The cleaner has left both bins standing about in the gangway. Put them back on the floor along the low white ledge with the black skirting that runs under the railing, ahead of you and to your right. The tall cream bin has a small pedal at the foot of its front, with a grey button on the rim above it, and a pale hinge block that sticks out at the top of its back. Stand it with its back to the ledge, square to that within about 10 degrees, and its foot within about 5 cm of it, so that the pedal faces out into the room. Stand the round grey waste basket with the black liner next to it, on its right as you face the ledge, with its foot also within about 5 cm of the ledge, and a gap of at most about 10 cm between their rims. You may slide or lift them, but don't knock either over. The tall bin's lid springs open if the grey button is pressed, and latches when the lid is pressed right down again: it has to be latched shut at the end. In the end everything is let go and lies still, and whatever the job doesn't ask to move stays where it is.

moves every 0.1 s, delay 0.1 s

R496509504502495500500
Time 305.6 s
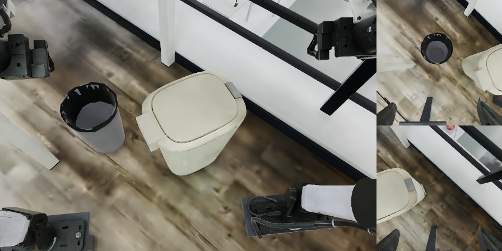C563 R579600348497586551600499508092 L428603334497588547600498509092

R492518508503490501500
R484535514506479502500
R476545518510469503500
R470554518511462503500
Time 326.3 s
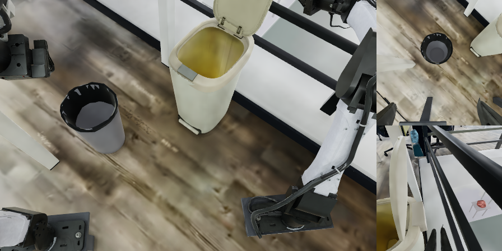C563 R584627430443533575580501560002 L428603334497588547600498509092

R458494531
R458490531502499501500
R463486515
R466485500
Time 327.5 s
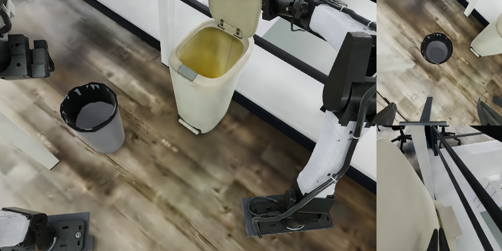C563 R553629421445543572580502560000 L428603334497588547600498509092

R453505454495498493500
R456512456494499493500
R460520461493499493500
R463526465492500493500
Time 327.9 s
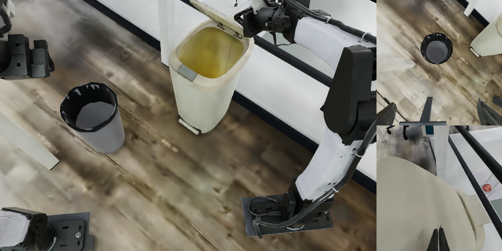C563 R539635406447553566578501562000 L428603334497588547600498509092

R466533469492501493500
R469536472492501493500
R473536477494501495500
R476536483496501496500
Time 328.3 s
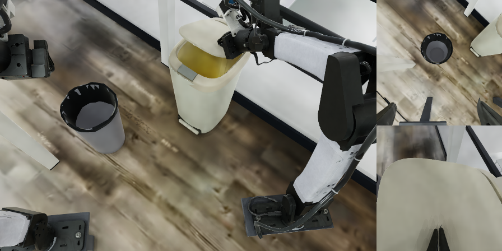C563 R529648396452565559578500563000 L428603334497588547600498509092

R481539487497502498500
R483545489496501499500
R489542491496501500500
R492535492496501500500
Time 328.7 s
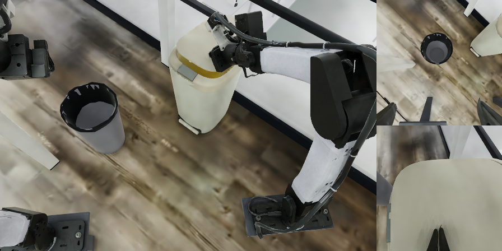C563 R524660393454567559578498562000 L428603334497588547600498509092

R493521494
R493512494
R493509494
R493508495
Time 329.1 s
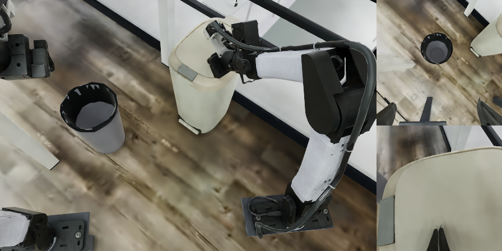C563 R524664393455567559578499562000 L428603334497588547600498509092

R493508495
R493508495
R494506496
R497503498
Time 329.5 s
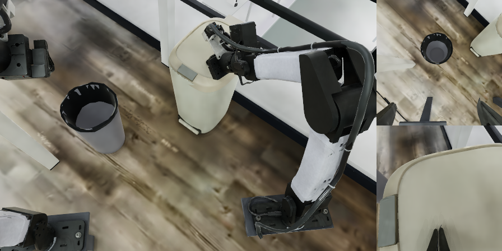C563 R522665392455568558578500562000 L428603334497588547600498509092

R499503498
R500503499
R500502499
R500502499
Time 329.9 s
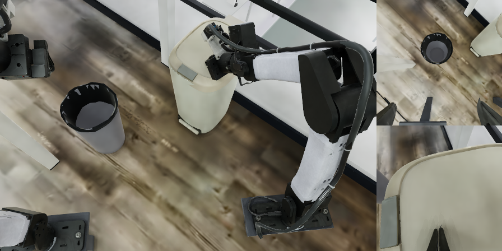C563 R522665392454567558579500562000 L428603334497588547600498509092

R500502499
R500502499
R500502499
R500502499
R500502499
hold
R500502499
hold
R502491497500500500540 L498510502
R504481495500500500540 L496520505499500500500
R506467482497498497540 L492542509496500500500
R510451474496497494540 L488556511495500499500
R506451460494493488540 L486567512494501499500
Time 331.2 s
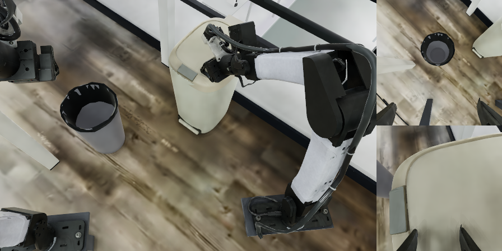C563 R524665383457577547578505563067 L426615339496589545599499511092

R499453455495488484525 L487570512494502498500
R495456453496485482509 L486570514494503498500
R494457456497484482500 L485572516493503498500
R495458471502488487500 L483575519492504499500
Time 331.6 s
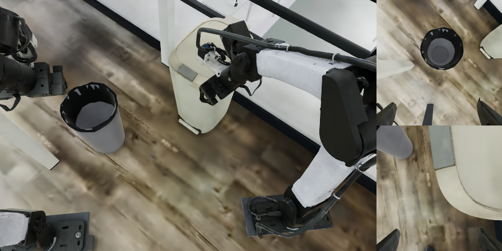C563 R525663358473594519569506572092 L420638345497591542599498512092

R495461485505491491500 L482575520491504498500
R496464502509495497500 L481573522492504498500
R496466512511497501500 L480571524493503498500
R496467516511498504500 L479570525494503498500
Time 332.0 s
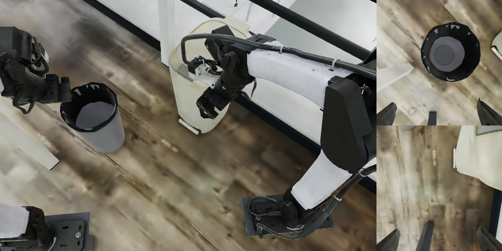C563 R525661350482598512564503577092 L414659354497593537599498512092

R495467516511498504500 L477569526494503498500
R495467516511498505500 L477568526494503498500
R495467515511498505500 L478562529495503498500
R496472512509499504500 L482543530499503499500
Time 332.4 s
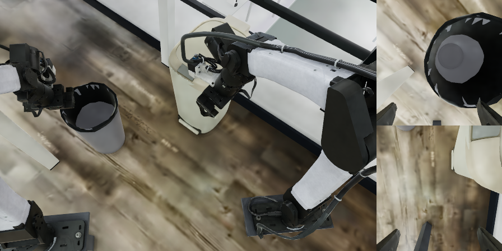C563 R525659351481597515563500577092 L406684362498596530599498511092

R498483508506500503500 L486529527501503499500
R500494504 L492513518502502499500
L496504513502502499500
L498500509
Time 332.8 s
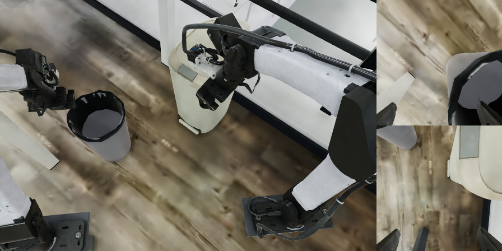C563 R524653354478595521563497578092 L402694367499596528599498510092

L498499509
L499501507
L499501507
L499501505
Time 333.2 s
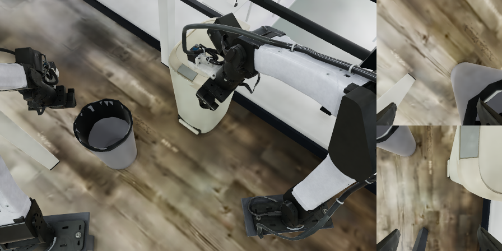C563 R524653354478595521563497578092 L402694369499596528600498509092

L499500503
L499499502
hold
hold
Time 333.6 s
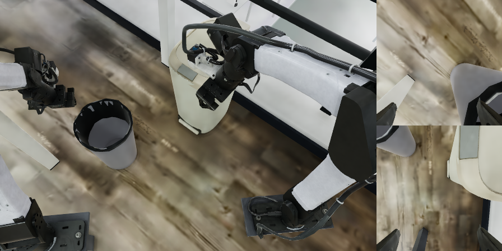C563 R524653354478595521563497578092 L402694369500596529600497509092

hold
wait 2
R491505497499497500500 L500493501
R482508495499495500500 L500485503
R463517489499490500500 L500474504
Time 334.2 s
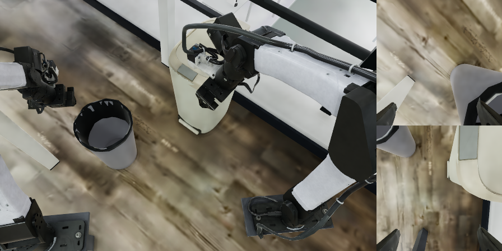C563 R523653354477595522562497578092 L402693370500596529600497509092

R446526484498485499500 L500465506
R436534480497483499500 L499460508
R433535481498483499500 L499456511505500501500
R432533481498483500500 L499464509506500501500
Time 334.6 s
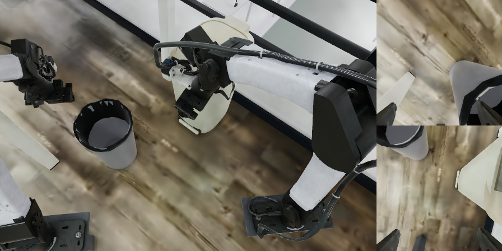C563 R503661349473594518545496589092 L402687371501597526600497509092

R432532481498482499500 L500474506505500501500
R432533480498482499500 L501482502
R431534480499481500500 L501484500
R431535479499480500500 L501484501
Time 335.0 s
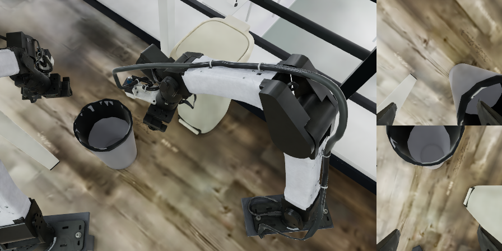C563 R480670344469594513528496596092 L401684372501596527600497509092

R431535478498479499500 L501484501
R431538477498480499500 L500486502
R433541474497481499500 L500490502
R439546473497485499500 L501496500
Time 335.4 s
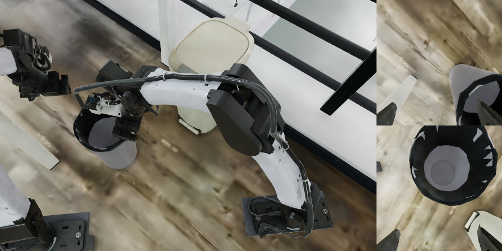C563 R459677340466594509511494599092 L401681372500596530600497509092

R444548474497488498500
R459543478496492498500
R470537482496495498500
R486525487496497498500
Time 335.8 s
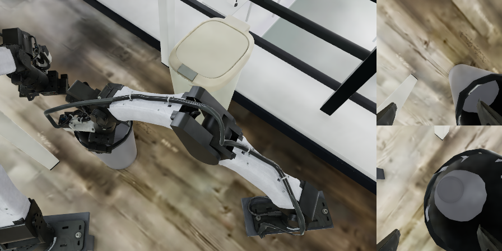C563 R439690335466594505499494600092 L401680372500596530600497509092

R494517491497498498500
R500514491497499498500
R501514490497499498500
R503516489496499497500
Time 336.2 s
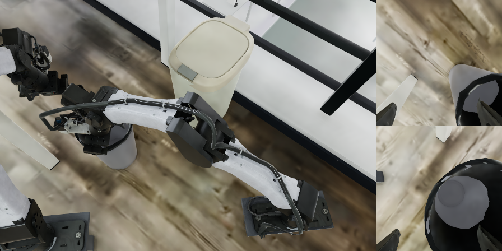C563 R437690335465593505499494600092 L401680372500596530600497509092

R503516490496499497500
R502516490496499497500
R502512492497499498500
R500504496
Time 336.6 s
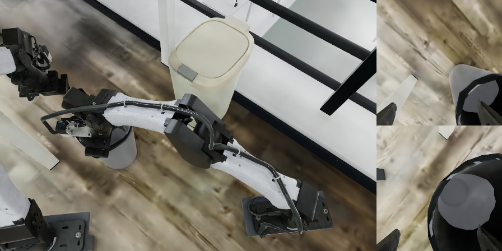C563 R438694333467594503498496600092 L401680372500596530600497509092

R499498499
R499497500
R500497501
R500497501
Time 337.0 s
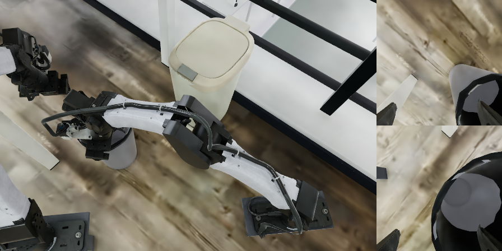C563 R438695332467594502498498600092 L401680372500596530600497509092

R500498501
R500498501
R500498501
R500498501
R500498501
R500498501
R500507501501500500466
R500517501501500500466
R502529500500500499483
R506540498499500497500
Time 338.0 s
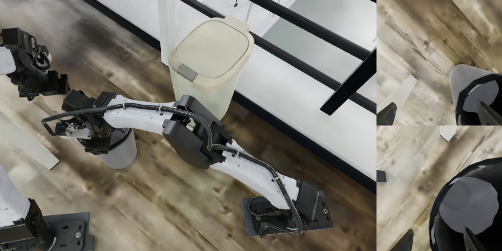C563 R436695333464593503498496600058 L401680372500596530600497509092

R508546497499500496500
R512550495498500494500
R512539495498500494500
R510527496498500495500
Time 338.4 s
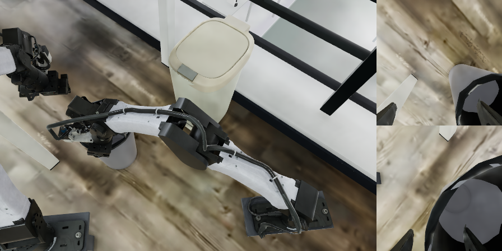C563 R436703333464593503498496600058 L401680372500596530600497509092

R507518497499500496500
R506516498499500497500
R506516498499500497500
R506516498499500497500
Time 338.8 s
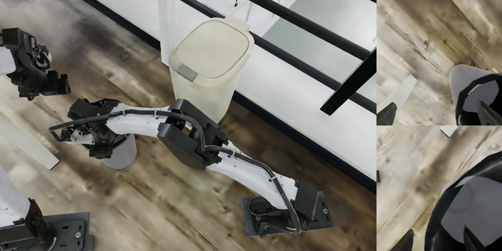C563 R437705333465594503498496600058 L401680372500596530600497509092

R506515498499500497500
R504510499
R502504500
hold
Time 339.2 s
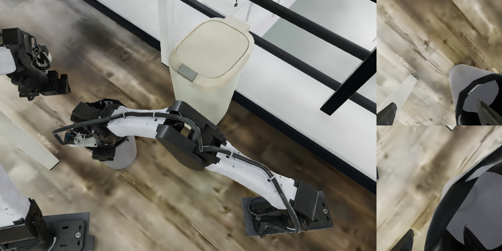C563 R438709332467594502498497600058 L401680372500596530600497509092

hold
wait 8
R500499501500500500460
R500498501500500500460
R499499500500500500463
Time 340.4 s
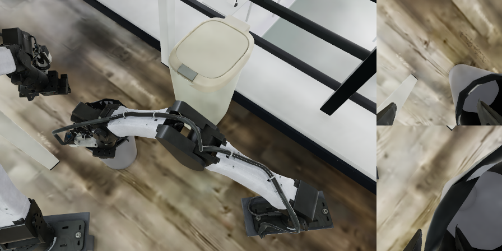C563 R438709332467594502498497600028 L401680372500596530600497509092

R499498501500500500481
R500499500500501500492
R499499499500500500492
R499499499500500500492
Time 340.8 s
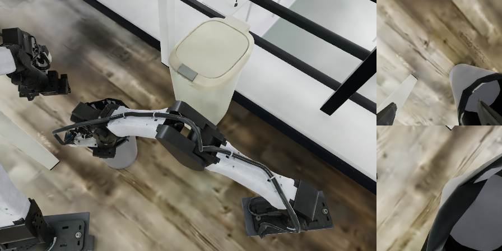C563 R438709332467594502498497600010 L401680372500596530600497509092

R501489499501501500492
R503479499503501501492
R520475495503505500492
R535472491504508501492
R548472489504512501492
R554472489504515502492
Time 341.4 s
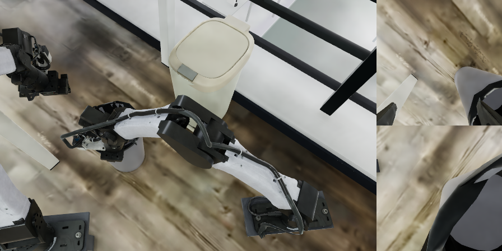C563 R450709327470595503502498600010 L401680372500596530600497509092

R557472492505517503492
R557473494505518503492
R557473496506519503492
R555473498507519504492
